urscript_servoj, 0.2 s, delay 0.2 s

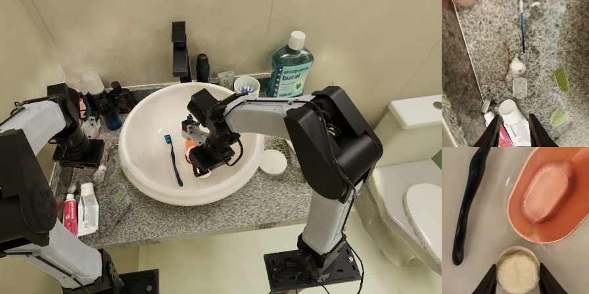R joints 33 101 64 -42 -15 3, 270 -5 60, 1 32 -95, 52 -81 -26, 45. L joints 8 94 63 -51 -6 18, 310 292 84, 13 12 -98, -16 -98 -14, 33. Camera -120 -2 720, 57 -7 -82, -13 -99 0
servoj([0.5694, 1.7633, 1.1217, -0.7380, -0.2569, 0.0503]) # right
rq_move(134) # right
servoj([0.1415, 1.6449, 1.1061, -0.8891, -0.0969, 0.3171]) # left
rq_move(165) # left

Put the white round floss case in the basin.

servoj([0.5638, 1.7566, 1.1266, -0.7268, -0.2486, 0.0569]) # right
rq_move(255) # right
servoj([0.1405, 1.6369, 1.1072, -0.8910, -0.0546, 0.3218]) # left
rq_move(163) # left
